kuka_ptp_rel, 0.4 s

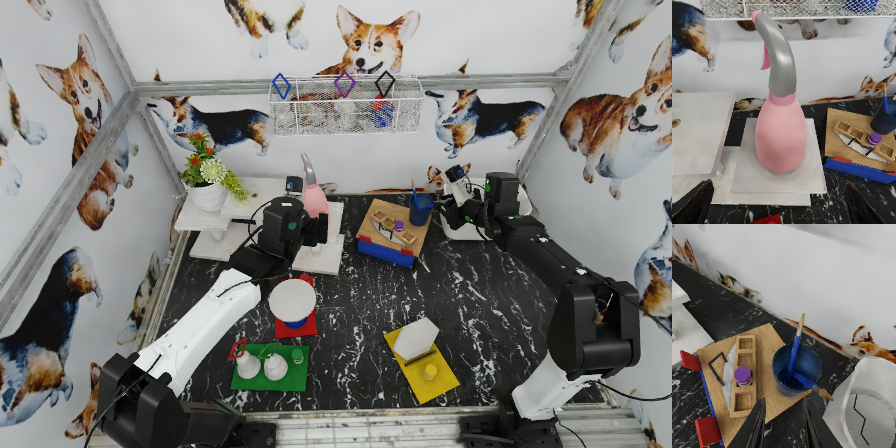R joints 1 96 74 -8 -25 -21, 492 -217 232, 77 45 -46, 55 -83 12, 27. L joints -29 78 69 -15 -17 -8, 401 136 303, 91 -16 -39, -18 -98 0, 91. Camera -129 67 884, 65 -1 -76, -3 -100 -1

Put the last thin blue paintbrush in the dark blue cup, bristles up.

R: PTP_REL {A1 -0.01, A2 -0.13, A3 -0.68, A4 1.07, A5 -0.01, A6 0.24}
R: GRIP(27.6)
L: GRIP(90.8)
